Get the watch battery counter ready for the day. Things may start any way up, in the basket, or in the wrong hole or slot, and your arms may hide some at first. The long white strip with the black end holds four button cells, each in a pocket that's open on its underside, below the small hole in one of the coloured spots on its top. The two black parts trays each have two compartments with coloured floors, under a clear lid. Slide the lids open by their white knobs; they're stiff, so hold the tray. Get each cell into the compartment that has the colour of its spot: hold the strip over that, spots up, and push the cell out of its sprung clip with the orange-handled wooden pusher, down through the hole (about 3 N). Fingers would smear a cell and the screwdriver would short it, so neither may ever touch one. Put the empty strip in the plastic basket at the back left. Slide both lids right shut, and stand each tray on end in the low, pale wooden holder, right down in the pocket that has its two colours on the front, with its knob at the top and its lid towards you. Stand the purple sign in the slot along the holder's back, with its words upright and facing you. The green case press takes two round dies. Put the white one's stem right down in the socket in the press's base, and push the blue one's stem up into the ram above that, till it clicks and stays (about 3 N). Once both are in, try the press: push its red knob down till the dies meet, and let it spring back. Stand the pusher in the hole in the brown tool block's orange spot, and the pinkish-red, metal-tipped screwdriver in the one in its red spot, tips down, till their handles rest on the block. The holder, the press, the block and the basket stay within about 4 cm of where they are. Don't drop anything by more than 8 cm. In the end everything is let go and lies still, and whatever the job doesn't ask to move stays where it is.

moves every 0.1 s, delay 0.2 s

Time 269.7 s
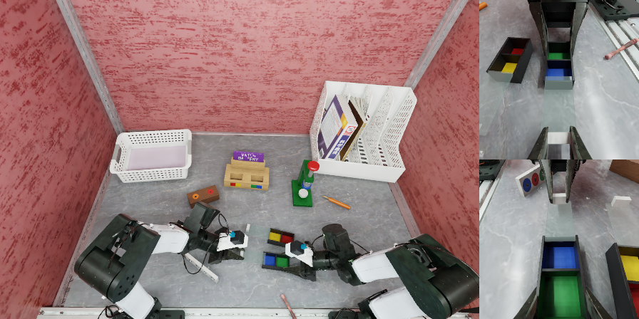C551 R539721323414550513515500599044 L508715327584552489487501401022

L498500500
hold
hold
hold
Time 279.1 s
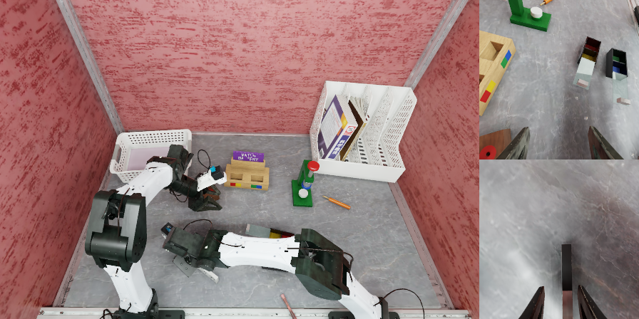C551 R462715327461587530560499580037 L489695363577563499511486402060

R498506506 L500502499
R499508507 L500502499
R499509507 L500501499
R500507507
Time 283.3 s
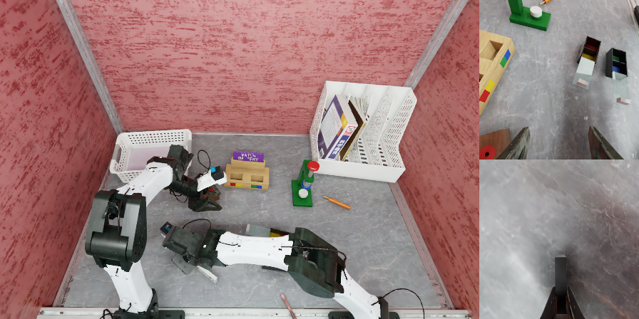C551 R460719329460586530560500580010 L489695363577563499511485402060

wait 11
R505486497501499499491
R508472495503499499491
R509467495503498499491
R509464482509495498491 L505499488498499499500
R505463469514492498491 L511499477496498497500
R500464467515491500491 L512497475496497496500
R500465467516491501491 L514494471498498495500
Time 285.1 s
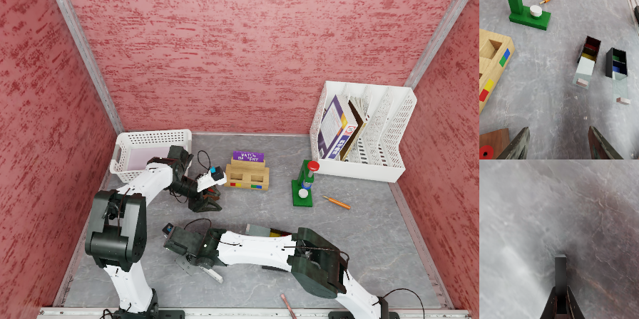C551 R464718327466589532558493581010 L489696362577563499511484402060

R504466475517492502491 L513494469499497493500
R508466479519493502491 L512497462498497492500
R502466489515496505491 L511495475499498493500
R504458493518494507491 L509492491501498494500
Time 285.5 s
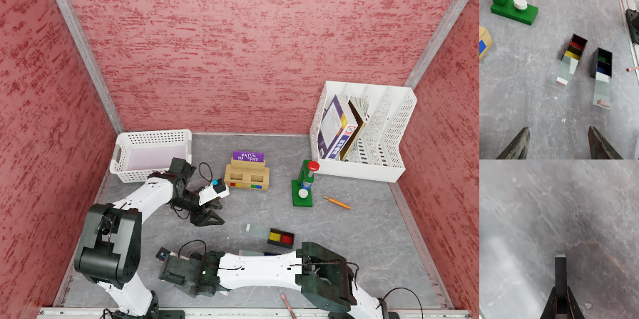C551 R467716314469587538547479586010 L492698350578562497514478403060

R510451497522493507491 L507491503502499495500
R517447503526490508491 L505493502501500496500
R514443507528488511491 L505493500501501497500
R510445515528487514491 L504493499501501497500
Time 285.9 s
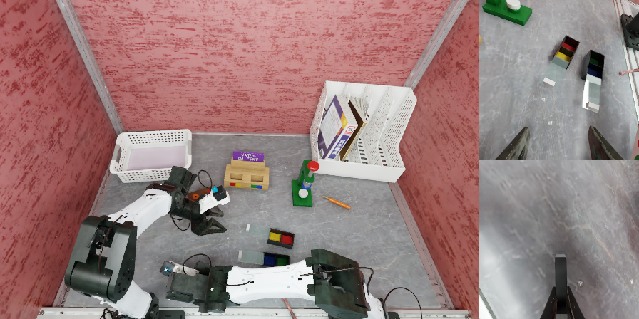C551 R473713311470582549539464585010 L493698346580560499515477404060

R508448520528486515491 L504493499501501497500
R507452522528486515491 L504493499501501497500
R508455521529485514491 L504493499501501497500
R509458522529486511491 L504493499501501497500
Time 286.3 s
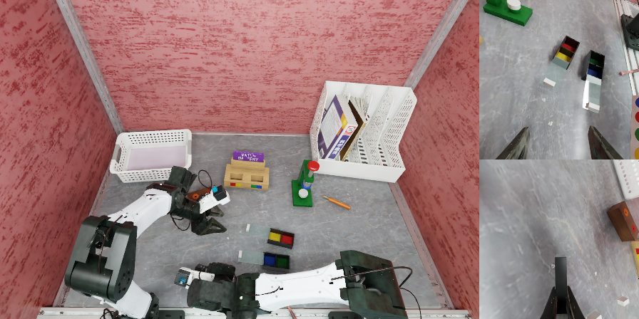C551 R483707313461569560526445580010 L493698346580560499516477404060

R509461521529486509491 L504494499501501497500
R505462520529487507491 L503495500
R503462520529488506491 L502497500
R498464523529489505491 L501498500
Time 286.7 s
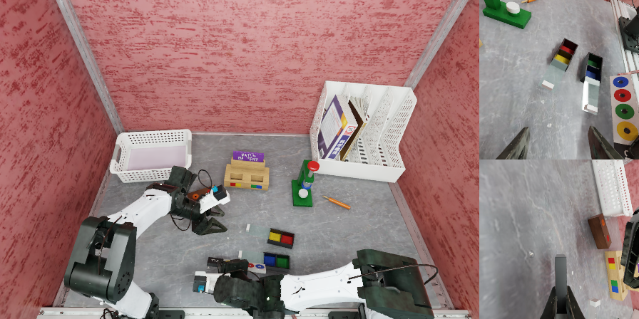C551 R491707318452556567511428568010 L494697346581559498515477404060

R495465525530490505491
R498466532528491507491
R504471537526493508491
R506474533521494508491
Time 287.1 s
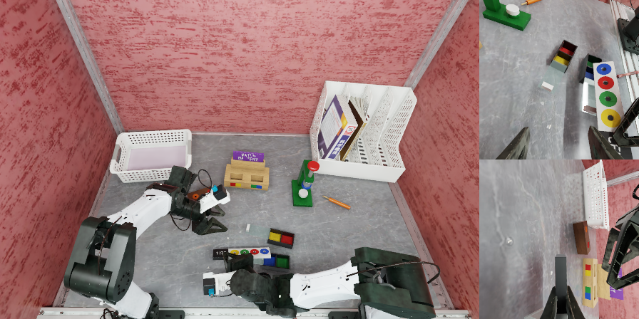C551 R494706325447543573498413550010 L494696346581558498514477404060

R506474528517494510491
R503472521514493512491
R504474518512493512491
R504476515510494511491
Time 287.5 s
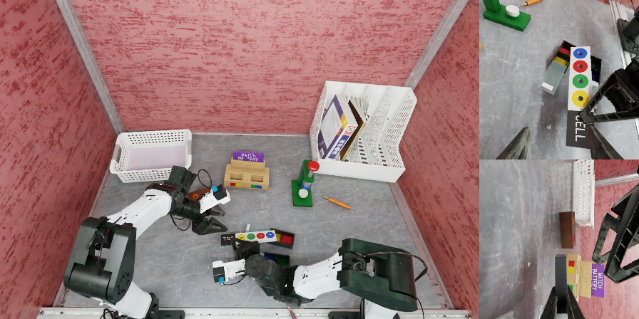C551 R500707337446533578493406535010 L494696346581558498514477404060

R502476511509494511491
R500476507508495512491
R499477505507495511491
R499478503506496510491
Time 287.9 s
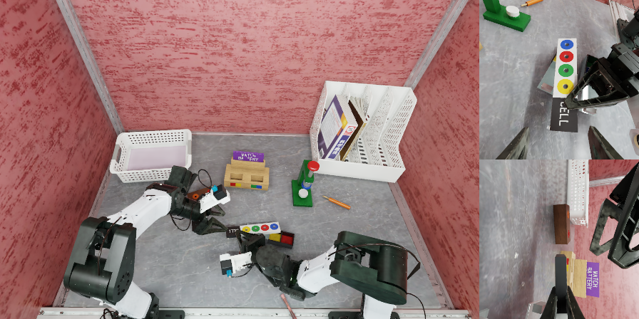C551 R504707343444528578493405529010 L494696346581558498514477404060

R499477503506496510491
R500478504505497510491
R501480505504497510491
R501481504504497509491
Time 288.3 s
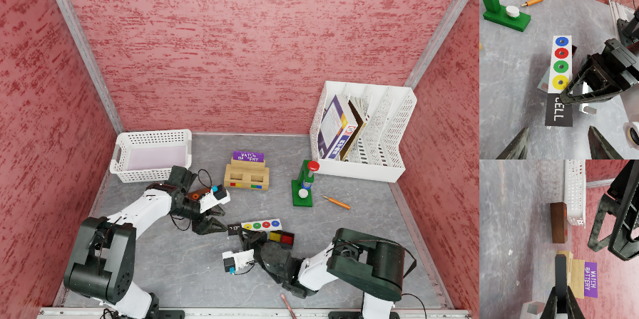C551 R505707345442526577494404527010 L494696346581558498514477404060

R499480501504497509491
R497480499504497509491
R496480498504498509491
R496480498504498509491
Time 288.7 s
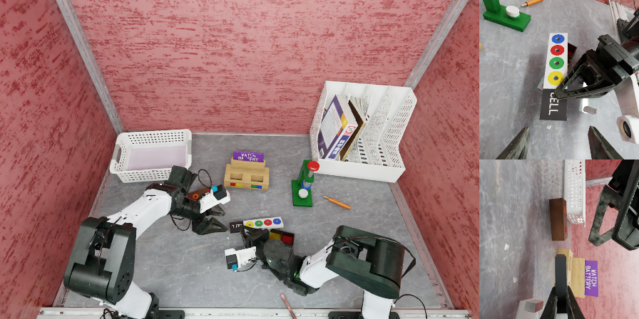C551 R506708347442525577494404527010 L494696346581558498514477404060

R497480498504498509491
R497479498505498509491
R497479498505498509491
R497479498504498509491
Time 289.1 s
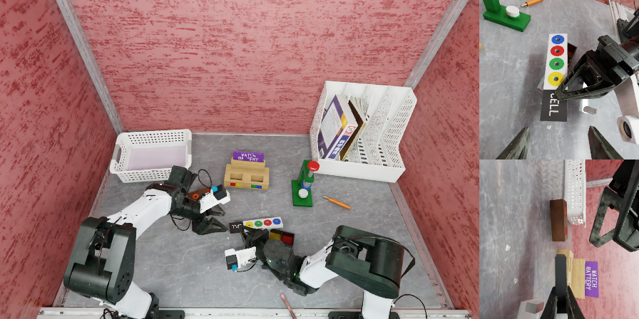C551 R506708347441525577494404527010 L494696346581558498514477404060

R497479498504498509491
R497479498504498509491
R497479498504498508491
R497479498504498508491
R497479498504498508491
R497479498504498509491
R497479498504498509491
R497480499504499508491
